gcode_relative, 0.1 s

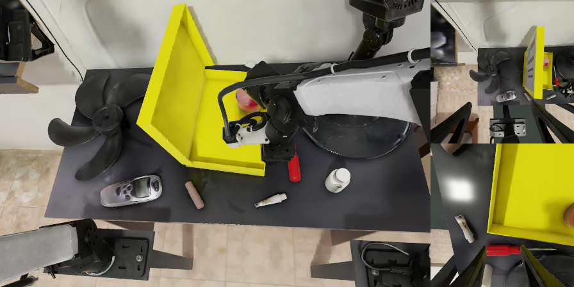R 247 -40 87, -3 17 -98, 100 6 -3, 52. L 273 346 423, 50 -2 -86, -2 -100 1, 92. Camera -13 -2 715, 40 13 -91, 6 -99 -12

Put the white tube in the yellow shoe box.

T1 G91 G1 X-8.7 Y-1.7 Z-1.5 A-0.1 B-0.1 C1.6 S48.0
